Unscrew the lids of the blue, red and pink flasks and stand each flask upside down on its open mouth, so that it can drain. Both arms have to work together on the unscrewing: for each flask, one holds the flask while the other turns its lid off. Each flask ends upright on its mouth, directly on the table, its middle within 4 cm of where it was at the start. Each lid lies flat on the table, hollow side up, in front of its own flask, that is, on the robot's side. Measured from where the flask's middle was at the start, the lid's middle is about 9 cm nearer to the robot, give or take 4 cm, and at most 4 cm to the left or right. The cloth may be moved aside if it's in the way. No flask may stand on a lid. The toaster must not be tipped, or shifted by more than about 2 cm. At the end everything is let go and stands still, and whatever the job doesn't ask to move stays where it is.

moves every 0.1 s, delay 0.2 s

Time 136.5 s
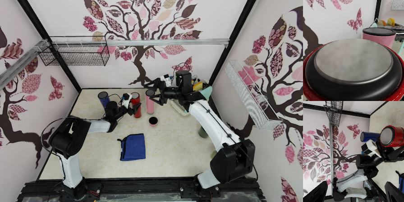C550 R496616359408527527526596494091 L477664384569508572572501431065

R510485464444507510500 L498501502496498500490
R500486469460504508500 L498496503496498500490
R491489478477501506500 L498478504496498500490
R486491485490498504500 L498461504497498500490
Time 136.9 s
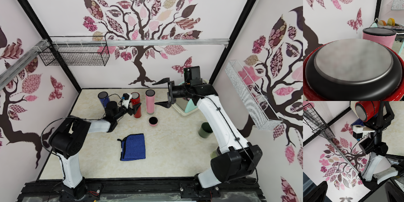C550 R504613353408535520513573433091 L477664385569508572573501431065

R487489488497497503500 L498445497498498503490
R490489491500497503500 L498428491502497505490
R495489494502498503500 L500421480506496514490
R496489495502498503500 L501421471509495522490
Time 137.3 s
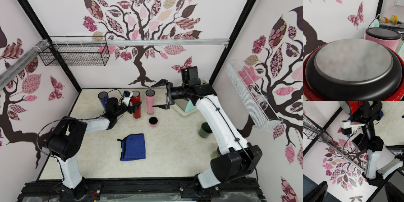C550 R501614350408536516511563423091 L477663386568516572573498431065

R496489495503498502500 L500434463510495533490
R496490495502498502500 L496448459509495541490
R496490495502498502500 L489459461508497548490
R496490495502498502500 L483463462507498552490
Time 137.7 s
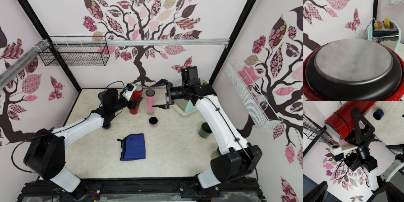C550 R501614350408536516510562423091 L481640377563526573571518432065

R496490494502498502500 L477462463507500554490
R496490494502498502500 L473460463507502555490
R497490495503498502500 L472465467507503549490
R498490496503498502500 L473474473505504544490
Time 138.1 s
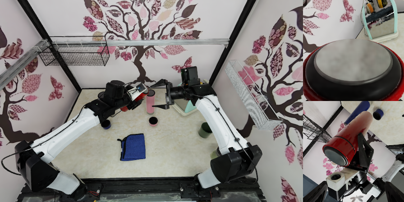C550 R501614349408536516511562422091 L484627366549547573551552432065

R498490496503498502500 L475496482501502536490
R498490496503498502500 L478509489498500529490
R498490496503498502500 L481517492496499520490
R498490496503498502500 L484515493495499513490
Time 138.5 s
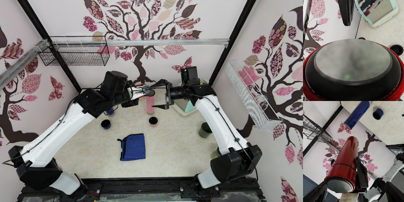C550 R501614349408536516511562422091 L481617358535558574523571433065

R498490496503498502500 L488507495497498507490
R498491496503498502500 L490501497499498504490
R498492496502498502500 L492496499501498502490
R499494496 L493492500502498501490
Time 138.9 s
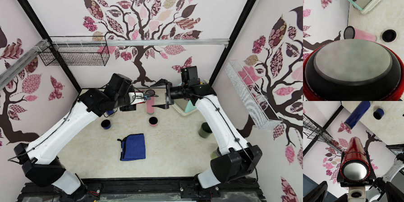C550 R501613349408535516511563423091 L478624355527568568512568428065

R499495496 L494491501503498500490
R499496497 L494490501503498500490
R500496497 L494490501503498500490
R500496497 L494490501503498500490
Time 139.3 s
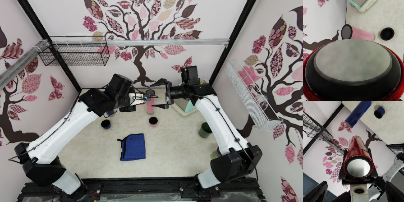C550 R500612349407534516511564424091 L478625355526570567510567426065

R500496497 L494490502503498500490
R500496497 L495489502504497499490
R500496497 L495489502504497499490
R500496497 L495489502504497499490
R500497498 L494489502504498499490
R500498498 L495489502504498499490
R500498498 L495489502503498499490
R500498498 L495489502503498499490
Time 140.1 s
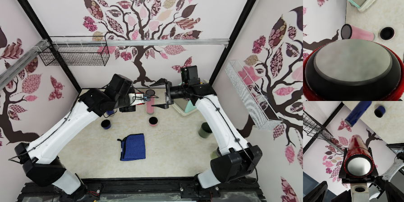C550 R500612349407534515511564424091 L477625355525570567510567426065

R500498498 L495489502503498499490
R500498498 L495489502503498499490
R500498498 L495490501503498499490
L495490502503498499490
L495491501503498499490
L495491501503498499490
L496491501503498499490
L496491501503498499490
L496491501503498499490
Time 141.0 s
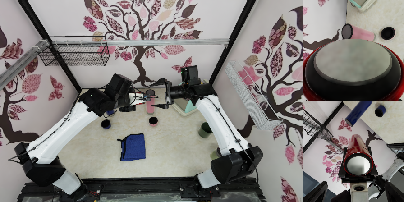C550 R500611348407534515511564424091 L477625355525569567511567427065

L496491501503498499490
L496491501503499499490
L497491500503499499490
L497491500502499499490
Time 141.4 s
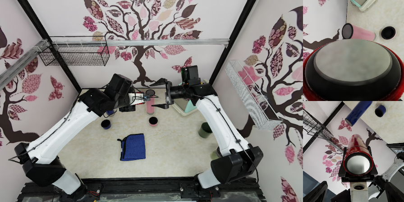C550 R500611348407533515511564424091 L477625355525569568511568427065

L497491500502499499490
R497503501 L497491500502499499490
R494504502 L497493500
R484510505 L497494500
R476516508498500499500 L496494500
R470522511 L496494500
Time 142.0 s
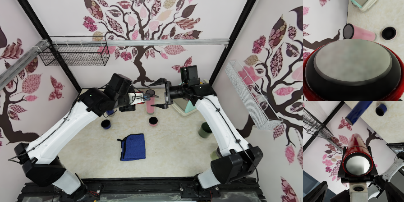C550 R499610348407533514511565425091 L477624355525569568511568427065

R469525515497502499500 L497494500
R475528518496503499500 L497494500
R480528519496504498500 L497494500
R489522517497504498500 L496494500
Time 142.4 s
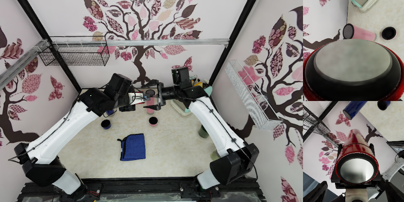C550 R489612346406531511513566426091 L477624355525569568511568427065

R494517515498504498500 L496494500
R498517513498504497500 L497494500
R499518513497504497500 L497494500
R499519512497503497460 L497494500
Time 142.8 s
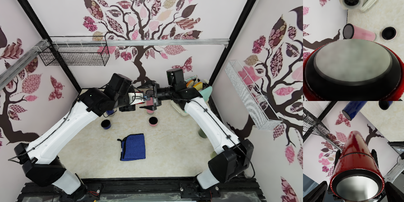C550 R486614348405530511512566426091 L477624355525569568511568427065

R499519511496503497460 L497495500
R499519511496503497460 L497495500
R499519511497503497460 L498497498
R499519511497503497460 L498497498
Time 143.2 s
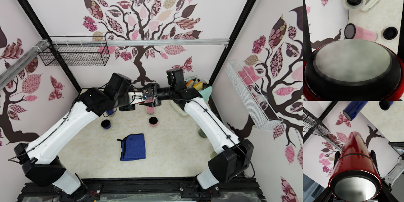C550 R486614348405530511512566426063 L477623356524568569512569428065

R499519511497503497460 L498497499
R499519511497503497490 L498497498
R499519511497503497490 L498497498
R500518511497503497490 L499497498
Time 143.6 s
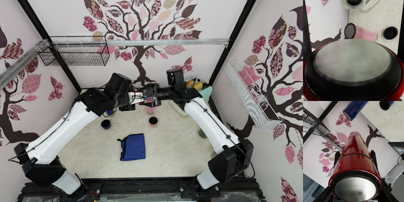C550 R485614348405530511512566426063 L477623356524568569512569428065

R500518510497503496490 L499497499
R500517510497503496490 L499497499
R500517510497503496490 L499497498
R500517510497503497490 L499497498
R500517510497503497490 L499497498
R500517510497503497490 L499497499
R500517510497503497490 L499497498
R500517510497503496490 L499497498
R500517510497503496490 L500497498
R500517509497503497490 L500497498
R501516510497503497490 L500496499
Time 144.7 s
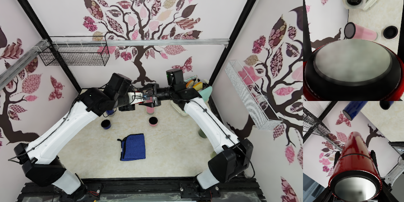C550 R485614348405530511512566426063 L476623356524568569512569428065

R501516509497503497490 L500496499
R501516509497503496490 L500496499
R501516509497503496490 L500496499
R501516509497503496490 L501496498
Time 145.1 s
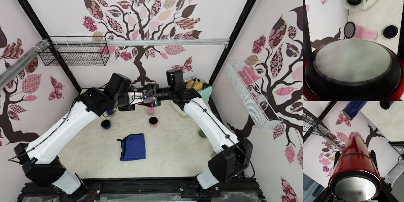C550 R485614348405529511512566425063 L476624356523569569512568428065

R501516509497503496490 L501496498
R501516509497503496490 L501496499
R502515509497503496490 L501496499
R502514509498503496490 L501495499
R502513507498503496490 L502493498502501498490
R503512506498503496490 L503493498502501498490
R503512507498503496490 L503493498502501498490
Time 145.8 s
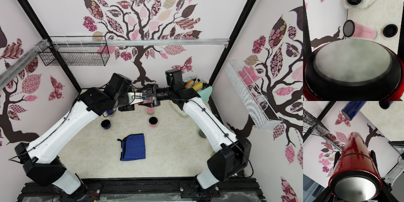C550 R484615349405529510512565425063 L475624356522569568512568427065

R503512507498503496490 L503493498502502498490
R502512506498503496490 L503492498502502498490
R502511506498503496490 L503492497502502498490
R503511506498503496490 L503492497502502498490
R503511506498504496490 L504492497502502498490
R503512506498504496490 L504492497502502498490
R503512506498504496490 L504492497502502498490
R503512506498504496490 L503492497502502498490
R503512506498504496529 L503492497502502498490
R503512506498504496529 L504493497502502498490
R504511506498504497525 L503493497502502498490
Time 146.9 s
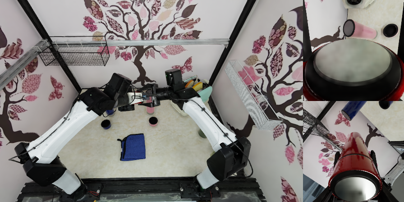C550 R484615349405529510512565425063 L475624356522569569512568428065

R503502499 L502493498502501498490
R502492495502498502500 L501492499502501498490
R500488494503497503500 L500492500502500498490
R500487493503497503500 L500492499502500498490
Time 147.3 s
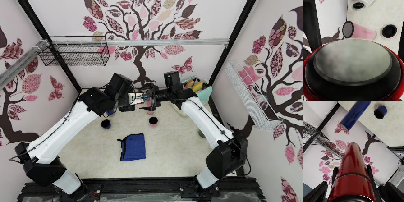C550 R485621352408536514512561422090 L476624355523570568511568427065

R500487493503497503500 L500492499502500497490
R500487493502497503500 L500493499502500498490
R500487493502497503500 L500493499502500498490
R500487493502497503500 L500493500502500498490
R500486494503497503500 L500493499502500498490
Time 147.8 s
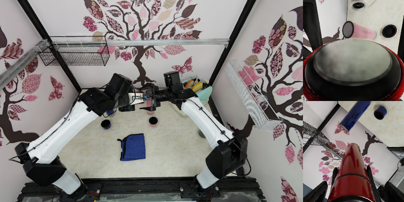C550 R485622352408536514512561422090 L476624355523569568511568427065

R500486494503497503500 L500493500502500498490
R499485494503497504500 L500493499502500498490
R499485494503497504500 L500493500502500498490
R499485494503497504500 L500493500502500498490
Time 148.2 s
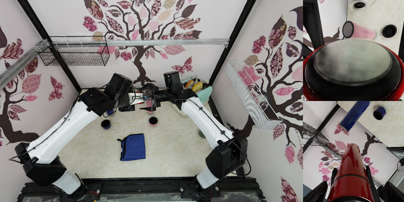C550 R485622352408537514512561422090 L476624355523569568511568427065

R499485494503497504500 L500493499502500498490
R500485494503497504500 L500493499502500498490
R500485494503497504500 L500493499502500498490
R499485494503497504500 L500493499502500498490
R499485493503497504500 L500493500502500497490
R499485494503497504500 L500493500502500498490
R499485494503497504500 L500493499
R499485494503497504500 L499494499
R499485494503497504500 L499494499
R499485494503497504500 L499494499
R499485494503497504500 L499494499
R499486494503497504500 L499494499
R500487494502498503500 L499494499
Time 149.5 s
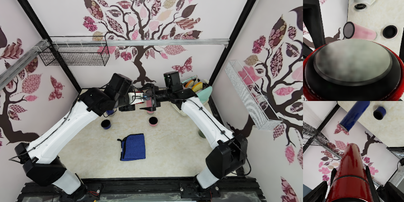C550 R485622352408536514512561422090 L476624356523569569511568428065

R500489495502498502500 L500495499
R501490496 L500497499
R501490496
R501490496
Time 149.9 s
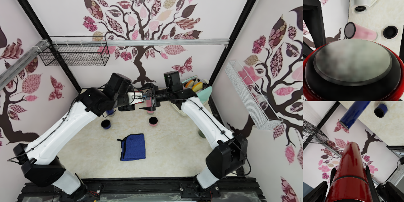C550 R485621351407535513513562423090 L476623355524568569512569428065

R501491496
R501491496
R501491497
R501491497
R501491497
R501492497
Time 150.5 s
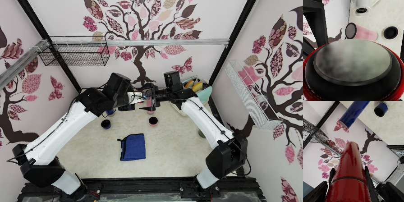C550 R484620351407534512513562423090 L476622355524568570512569429065

R501493497 L500502500
R501494497
R501495497 L500502501
R501496497
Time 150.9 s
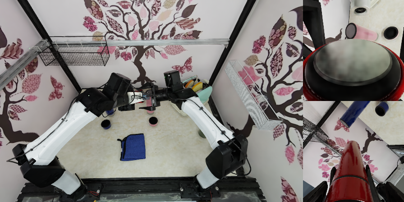C550 R484620351407534512513563423090 L476622355524567570512569429065

R501496497 L500502500
R501496497
R501496498
R501496498 L500502501
R501497498 L500502501
R501497498 L500502501
R501498498 L500502501
R501498498 L499502501
R501498499
L500502501
L500502501
R500498499
R500496499 L500502501
R500494499
R500491499
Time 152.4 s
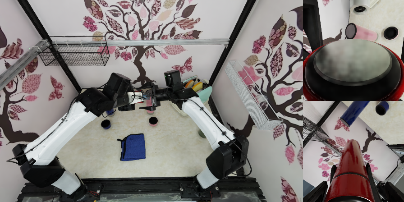C550 R485619350407533512513563423090 L476622355524567570512569429065

R499493499
R499495499
hold
R500503501
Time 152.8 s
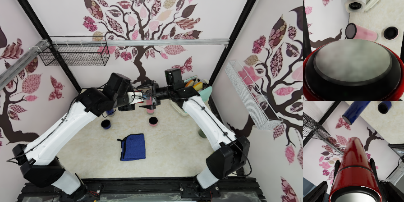C550 R485616350406533513512564424090 L476622355524567570512569429065

R500504501
R500503501
R499503501
R499503501
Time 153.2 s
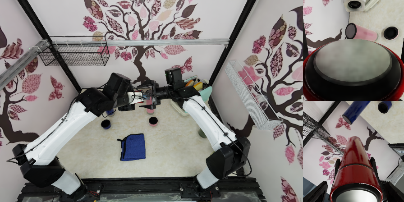C550 R485615350406533512512564424091 L476622355524567570512569429065

R499503501499500500460
R499503501499501500460
R499503501499501500460
R499503502499501500460
R500503502499501500460
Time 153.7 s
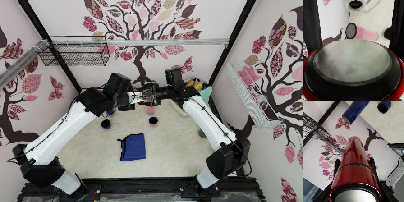C550 R485615350406533512512564424064 L476622355524567570512569429065

R500503502499501500460
R500503502
R499503502
R499503502
R499503502
R500503502
R500503502
R499503502
R499503502
R499503502
R500502502
R500502502
R500502502
R500503502
R499502501 L500501500500500500527
R499502501 L500501499500500500527
